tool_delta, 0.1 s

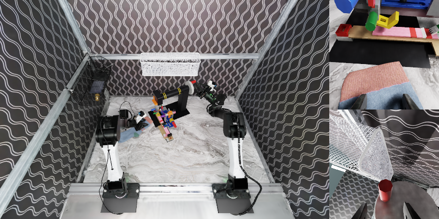R 230 654 746, -72 -35 60, -16 93 34, 44. L -152 886 585, 75 51 42, 49 -1 -87, 44. Camera 900, 0 78 63, 100 0 0

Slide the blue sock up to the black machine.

R500500500500500500499 L508499524500498504501
